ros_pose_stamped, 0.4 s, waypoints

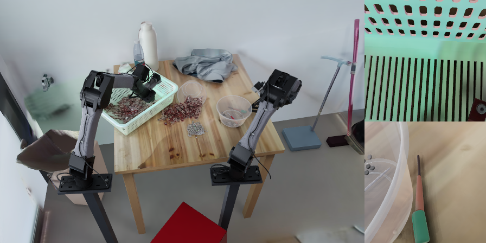R 363 -457 40, 31 74 -60, 79 -55 -26, 31. L 476 41 27, 40 -36 -84, -69 -72 -2, 11. Camera -654 -44 1064, 68 -4 -73, -6 -100 0
right_pose: {position: {x: 0.3632, y: -0.4566, z: 0.0399}, orientation: {x: -0.817, y: -0.363, z: -0.326, w: 0.307}}
right_gripper: {position: 0.0307}
left_pose: {position: {x: 0.4759, y: 0.0411, z: 0.0273}, orientation: {x: 0.890, y: -0.359, z: 0.264, w: 0.096}}
left_gripper: {position: 0.0105}

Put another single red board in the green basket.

right_pose: {position: {x: 0.3632, y: -0.4565, z: 0.0402}, orientation: {x: -0.817, y: -0.363, z: -0.326, w: 0.307}}
right_gripper: {position: 0.0308}
left_pose: {position: {x: 0.4832, y: 0.0307, z: 0.0301}, orientation: {x: 0.868, y: -0.383, z: 0.288, w: 0.129}}
left_gripper: {position: 0.0255}
